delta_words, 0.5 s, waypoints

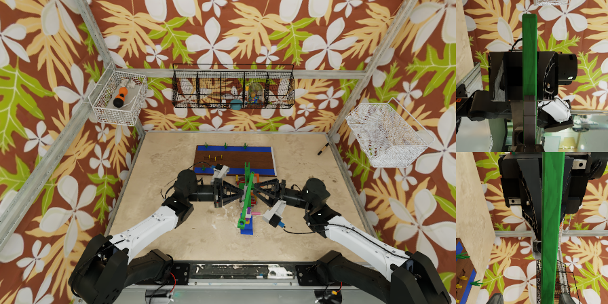R 107 619 334, -96 2 26, -2 -100 2, 39. L 47 607 312, 100 1 0, 1 -100 0, 8. Camera 874, 1 78 63, 100 -1 0

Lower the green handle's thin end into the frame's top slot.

R left 20 up 12 away 7 tipaway 1 tipleft 1 L right 0 tipaway 0 close 8
